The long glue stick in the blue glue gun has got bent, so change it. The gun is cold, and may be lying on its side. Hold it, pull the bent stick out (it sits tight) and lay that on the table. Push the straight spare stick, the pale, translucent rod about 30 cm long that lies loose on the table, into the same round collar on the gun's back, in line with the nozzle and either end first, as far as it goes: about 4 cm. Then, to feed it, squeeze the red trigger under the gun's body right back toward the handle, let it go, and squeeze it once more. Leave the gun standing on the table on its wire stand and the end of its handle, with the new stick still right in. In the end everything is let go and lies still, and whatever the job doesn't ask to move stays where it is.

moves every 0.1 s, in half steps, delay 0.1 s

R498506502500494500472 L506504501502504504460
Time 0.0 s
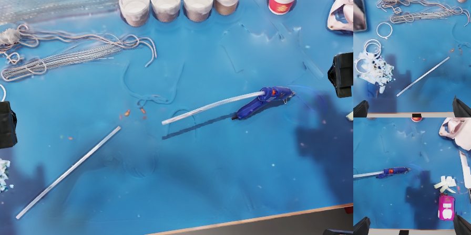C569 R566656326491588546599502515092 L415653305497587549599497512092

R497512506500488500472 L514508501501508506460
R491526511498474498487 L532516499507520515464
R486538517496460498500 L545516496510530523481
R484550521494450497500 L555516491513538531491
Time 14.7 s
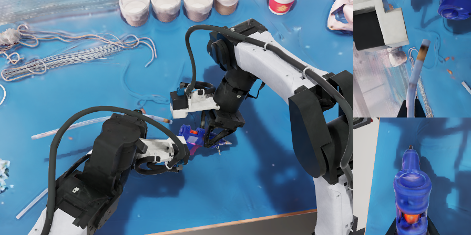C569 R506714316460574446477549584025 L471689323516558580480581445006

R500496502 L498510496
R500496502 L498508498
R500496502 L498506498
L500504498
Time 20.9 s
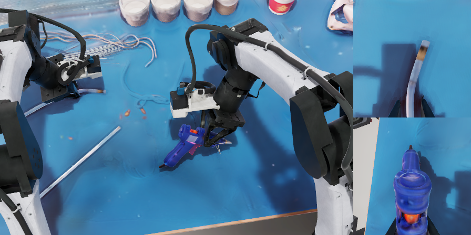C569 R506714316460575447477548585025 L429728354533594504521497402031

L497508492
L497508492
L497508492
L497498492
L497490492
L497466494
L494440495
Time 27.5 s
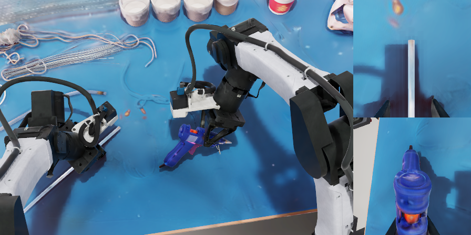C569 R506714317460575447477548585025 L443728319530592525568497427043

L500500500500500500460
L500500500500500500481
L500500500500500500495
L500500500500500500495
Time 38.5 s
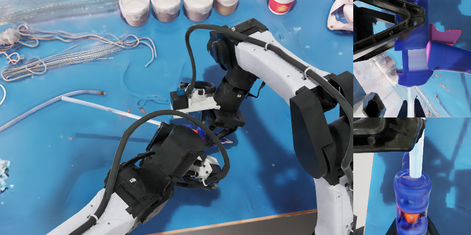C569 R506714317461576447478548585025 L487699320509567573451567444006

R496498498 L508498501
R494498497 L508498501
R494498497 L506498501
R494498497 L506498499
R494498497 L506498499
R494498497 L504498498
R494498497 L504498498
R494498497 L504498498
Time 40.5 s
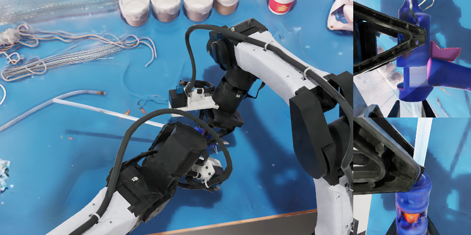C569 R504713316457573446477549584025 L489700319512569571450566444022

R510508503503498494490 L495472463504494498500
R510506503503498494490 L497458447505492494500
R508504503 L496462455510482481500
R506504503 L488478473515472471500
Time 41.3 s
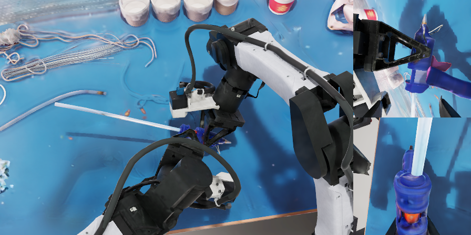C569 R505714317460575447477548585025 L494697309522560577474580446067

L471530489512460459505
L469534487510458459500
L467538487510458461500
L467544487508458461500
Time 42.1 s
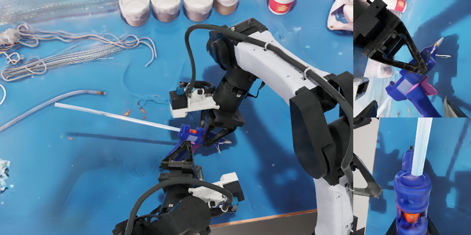C569 R505714317460575447477548585025 L497705306525538589531584456071

L461542488509458463500
L459540488509458467500
L455532490506464476500
L455526492506466478500
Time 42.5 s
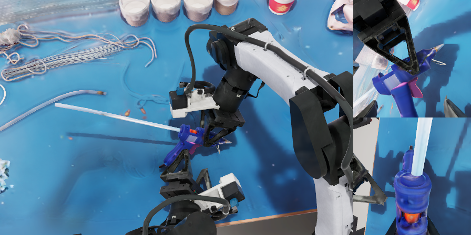C569 R505714316460575447477548585025 L498709304521531593551577463071

L459522492508468479500
L463526491508470479500
L461522492505474486500
L460518494505474488500
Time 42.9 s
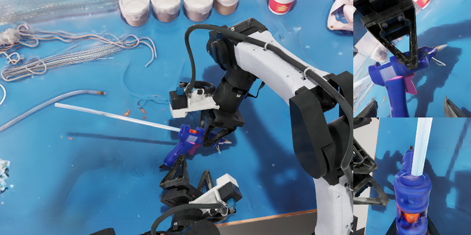C569 R505714316460575447477548585025 L498713303515525595566570471071

L462514495507476485500
L466512495505478490500
L466510495504482498500
L468504497504484500500
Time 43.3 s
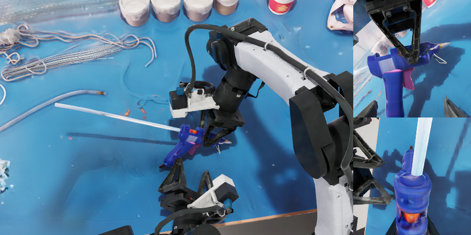C569 R505714316460575447477548585025 L497714303512523596572565475071

L470502497504486502500
L472502498504488502500
L472502498502488504500
L474504498502490504500
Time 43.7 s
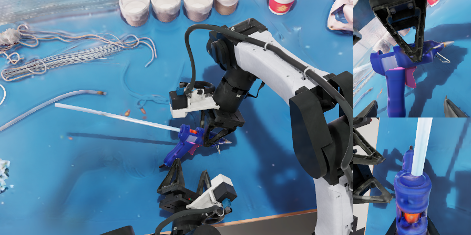C569 R505714316460575447477548585025 L496714303510522597573565478071

L480504498502494504500
L488500499
L494502499
hold
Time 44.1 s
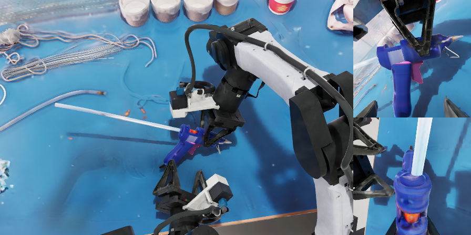C569 R505714316460575447477548585025 L494714302506521597573566481071

hold
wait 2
L497502510
L496502520
L495506532
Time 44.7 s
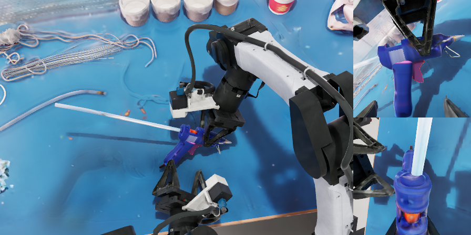C569 R505714316460575447477548585025 L493714303506521598573565482071

L494510540498500504500
L499510538
L507504533
L513498531
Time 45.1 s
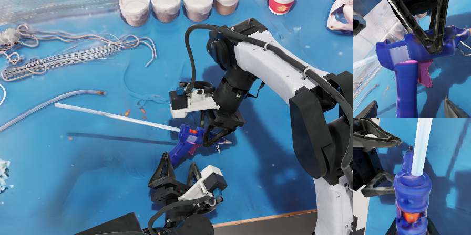C569 R505714316460575447477548585025 L490716308503522598572567482071

L517496530
L519496530
L519494530
L520494526
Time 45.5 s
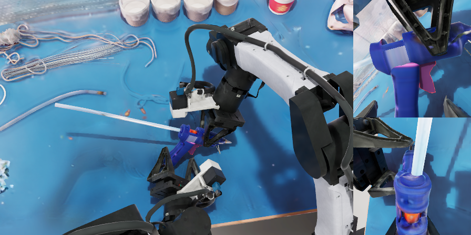C569 R505714316460575447477548585025 L490717311504522597571568482071

L520492524500504496500
L518492522500504496500
L516492520
L515492515
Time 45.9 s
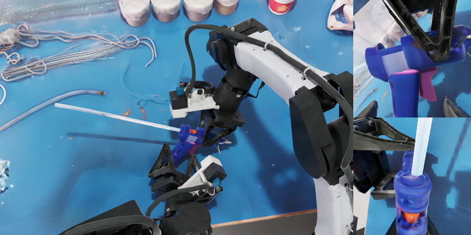C569 R505714316460575447477548585025 L491717312504523597571568481071

L517492514501502494460
L515492513501502494460
L511494511500502496460
L511496507500502496461
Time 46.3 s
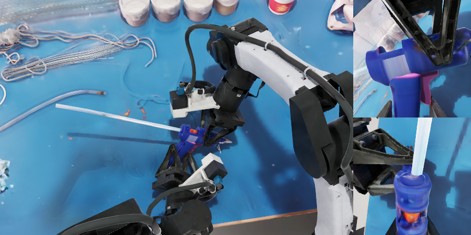C569 R506714317460575447477548585025 L491716313504522597571568482039

L509496507500502496462
R496500498 L508496505500502496462
R496500496 L508496503
R496500496 L506496503
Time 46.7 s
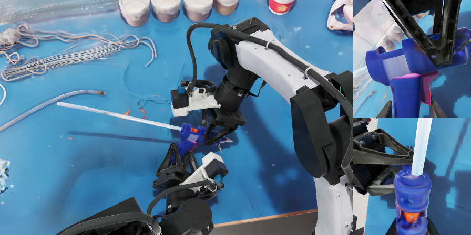C569 R506714317460575447478548585025 L492716314504523597571568481039

R496500496 L506496503502502496529
R496500496 L506496503502502496529
R496500496 L504496500500500498524
L491508493497498506500
L489506493
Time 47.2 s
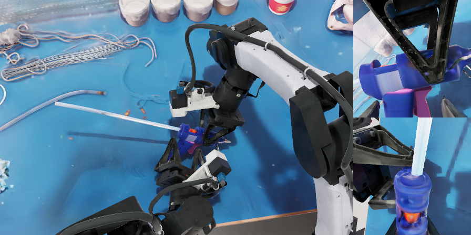C569 R505714317459574447477548585025 L494716315507522597573566480067

R504502500 L488502495
R504502500 L488502495
R504502500 L488502495
R504502500 L488502495500496502460
R504502500 L490500497500496502460
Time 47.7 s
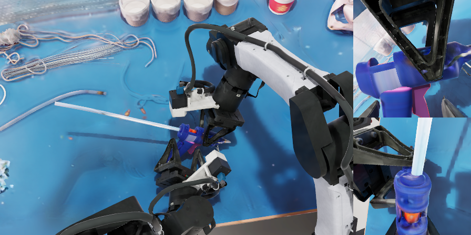C569 R505714317460575447477548585025 L493716315506522597572566480056

L494502497500498502460
L498502498500502500460
L498502498500502500460
L498502498500500500460
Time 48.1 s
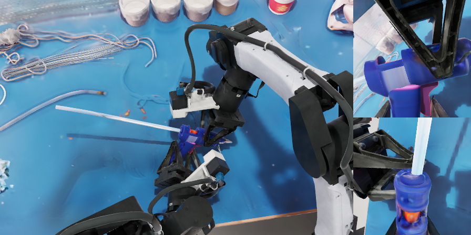C569 R506714317461575447477548585025 L492716315505522597572567481042

hold
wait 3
L500502498500500500527
L500502498500500500527
L500502498500500500522
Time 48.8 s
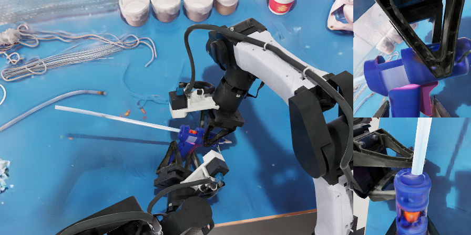C569 R505714316460575446477548584025 L492716314505522597572567481056

L504498500
L504498502
L504498500
L503496488
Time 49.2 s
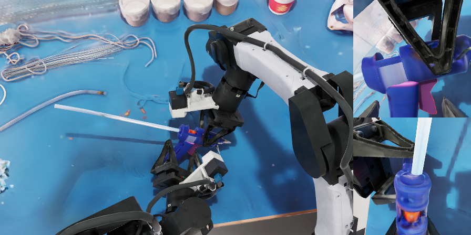C569 R505714316460574446477549584025 L492716314505522597572566481068

L502494476
L496484449498498498500
L490472433494496495500
L489458439499494488500
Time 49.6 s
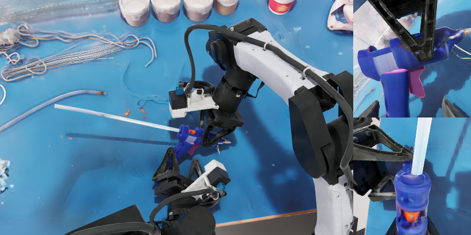C569 R505714316460574446477549584025 L492717308506525597568569478068

L487442445498486476500
L479442442492480475500
L491436461499482464500
R503502506510500503490 L513430485506482450500
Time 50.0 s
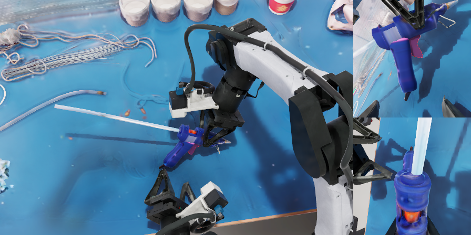C569 R505714316460574446477548584025 L488713295501533594567570475068

R507502511517500508490 L512452495505486462500
R512496519529500513490 L510466499504490474500
R517486530541500518490 L512468503506494478500
R521482536546500522490 L512470505505496484500
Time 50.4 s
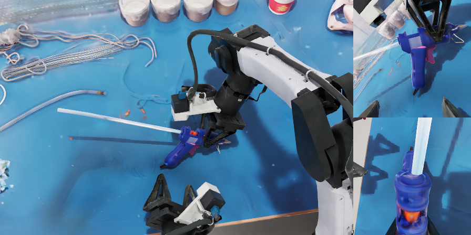C569 R506717318457578454475539589025 L488710294500533594574563478068

R521484534546498520490 L510472503505496488500
R520494526539498517490 L512472503505498488500
R516502522533498515490 L512472505505498490500
R511508513521498510490 L510478505503498492500
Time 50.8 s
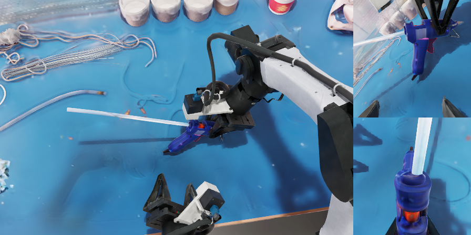C569 R509718324448581475472512595025 L489708294500532595577560480068

R505510507512498505490 L506486503
R502508504508500503490 L502494502
R501506506506500503490
R501502506
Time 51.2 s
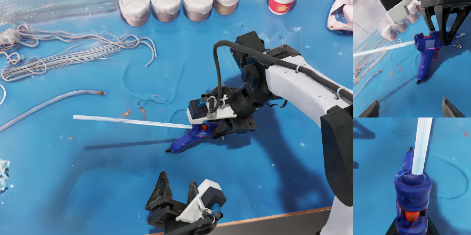C569 R510721324447581477471508595025 L490706295500531595579559481068

R501504506
R501510506
R502514504
R504512502
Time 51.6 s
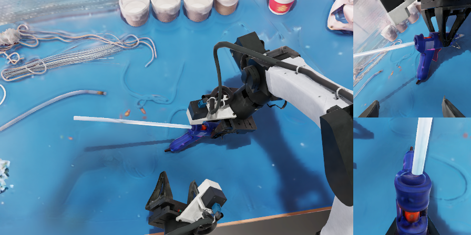C569 R509721325446581478471506595025 L490706295500531595579559481068

R506512503
R506512501
R506512501
R506512503
R506512503
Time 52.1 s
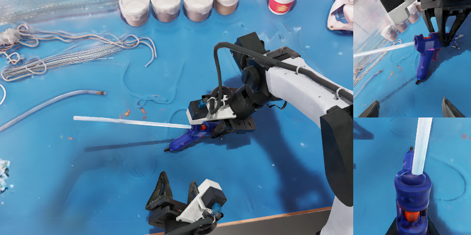C569 R509721325445581478471505595025 L490706295500531595579559481068

R506512501
R506512501
R506512501
R506512501
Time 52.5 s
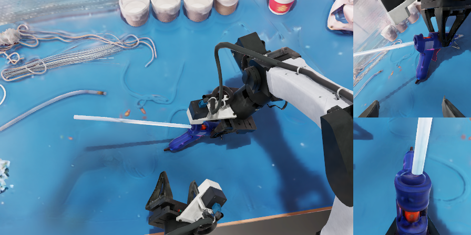C569 R509721325444580479471505596025 L490706295500531595579559481068

R506512501
R506512501
R506512501
R506512501498502496532
R506512501498502496532
R506510501498502496524
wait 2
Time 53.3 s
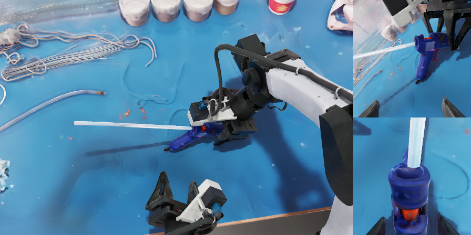C569 R510722325446582479471505596056 L490706295500531595579559481068

hold
R502488502
R508480505
R519454512
R528428521
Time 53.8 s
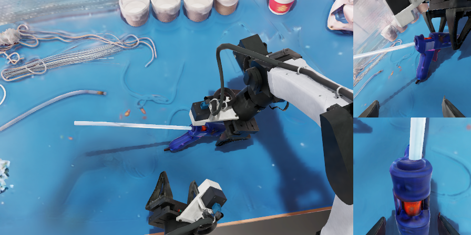C569 R512722324447582477473509596056 L490706295500531595579559481068

R531402533512496505500
R533386535515494507500
R523400532519494508500
R514420527521494508500
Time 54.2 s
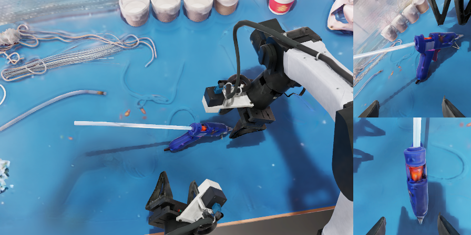C569 R518712326447581474475514596056 L490706295500531595579559481068

R503448516518492506500
R499462510514494505500
R497468508514494505500
R497468508512496505500
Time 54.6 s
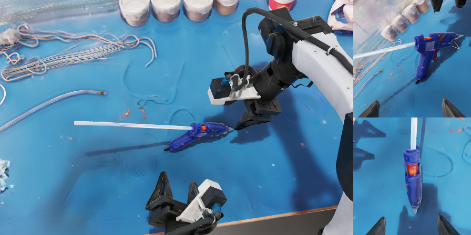C569 R520707328447581476473511596056 L490706295500531595579559481068

R495468508512496505500
R495468508512498505500
R497474506510498503500
R498480504508498503500
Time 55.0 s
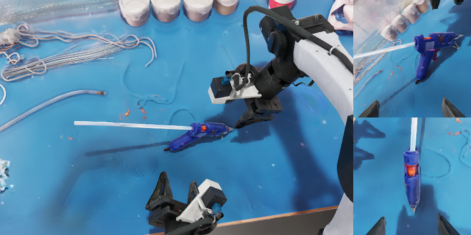C569 R520705329446581478472508596056 L490706295500531595579559480068

R498490502
hold
hold
hold
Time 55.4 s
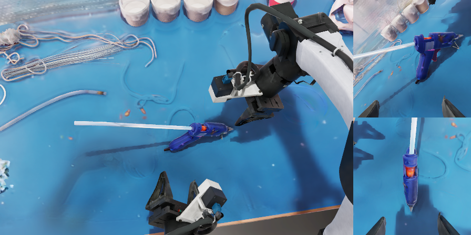C569 R519703329446581479471505596056 L490706295500531595579559480068

hold
hold
hold
hold
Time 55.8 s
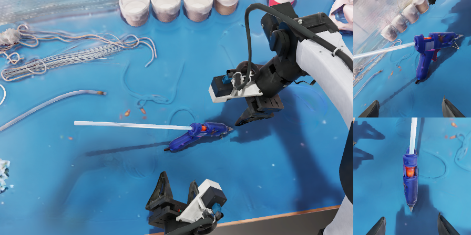C569 R519703329446581479471505596056 L490706295500531595579559480068

hold
hold
hold
hold
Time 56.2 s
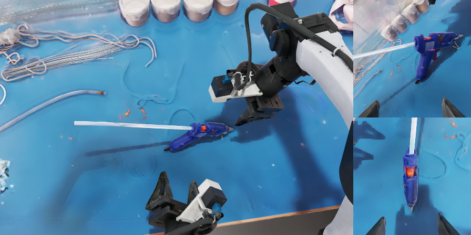C569 R519703329446581479471505596056 L490706295500531595579559480068

hold
hold
hold
hold
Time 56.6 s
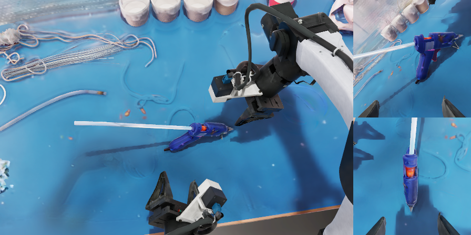C569 R519703329446581479471505596056 L490706295500531595579559480068

done
